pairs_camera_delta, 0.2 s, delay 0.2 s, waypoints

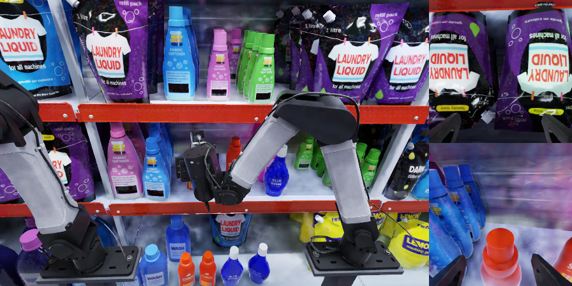R -62 43 700, -22 -38 90, 98 -8 21, 78. L -565 43 505, -2 8 100, -100 -1 -2, 92. Camera 519, 1 -87 -49

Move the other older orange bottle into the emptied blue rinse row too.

R: position x=-2 y=-10 z=+26 rotation rx=-0.5 ry=+3.7 rz=+0.5 grip=+1 | L: position x=+0 y=+0 z=+0
